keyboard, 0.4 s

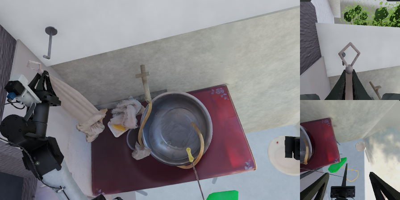R 359 833 230, 7 87 48, 99 -3 -10, 92. L -415 502 381, 4 -19 98, 100 0 -4, 15. Camera 1154, -17 87 46, 98 19 0

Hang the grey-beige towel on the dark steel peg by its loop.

L> a10 f10 w8 k2 q1 x15
